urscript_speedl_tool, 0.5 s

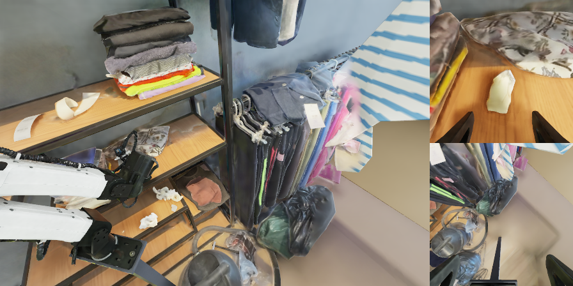R 519 245 255, 10 89 45, 97 1 -22, 94. L -361 508 412, -47 52 71, 85 4 53, 66. Camera 840, -6 68 73, 100 9 0

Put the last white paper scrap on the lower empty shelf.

speedl(in_tool([0.000, 0.000, 0.000, 0.00, 0.00, 0.00]), a=5) # right
rq_move(0) # right
speedl(in_tool([0.003, -0.014, 0.009, 0.03, -0.01, -0.03]), a=5) # left
rq_move(76) # left
